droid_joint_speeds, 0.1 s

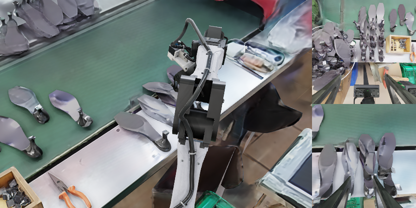R joints -57 136 125 -56 -26 -49, 362 -646 134, 57 -5 -82, -5 -100 2, 46. L joints 13 77 100 -85 7 11, 273 272 339, 49 -1 -87, 1 -100 2, 92. Camera -192 16 878, 51 -51 -69, -69 -72 1

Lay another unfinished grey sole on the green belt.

[-0.13, 0.13, 0.16, -0.01, -0.02, 0.02, 0.50, 0.00, 0.00, 0.00, 0.00, 0.00, 0.00, 0.00]
